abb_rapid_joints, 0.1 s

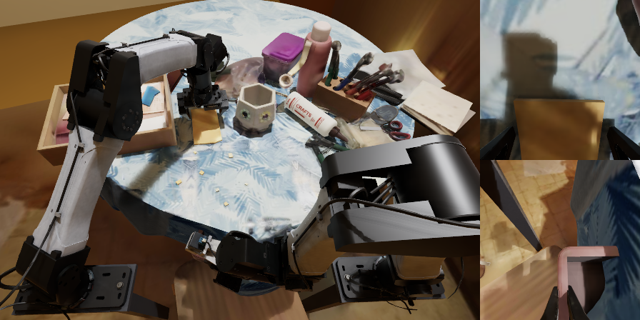R joints 86 115 28 41 11 11, 60 59 -48, 24 67 -70, 94 -34 0, 10. L joints -27 145 126 -62 -5 -36, 474 84 15, 18 2 -98, 15 -99 1, 95. Camera -84 8 558, 57 -4 -82, -4 -100 2
T_ROB_R: MoveAbsJ [85.6,115.1,28.0,41.4,11.0,10.6], vmax, fine, tool0;
T_ROB_R: g_MoveTo 9.6;
T_ROB_L: MoveAbsJ [-27.0,144.7,125.5,-62.0,-5.4,-35.8], vmax, fine, tool0;
T_ROB_L: g_MoveTo 94.6;

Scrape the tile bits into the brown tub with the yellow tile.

T_ROB_R: MoveAbsJ [85.7,115.3,27.8,41.6,10.8,10.6], vmax, fine, tool0;
T_ROB_R: g_MoveTo 0.0;
T_ROB_L: MoveAbsJ [-27.0,145.3,125.9,-62.2,-5.3,-35.8], vmax, fine, tool0;
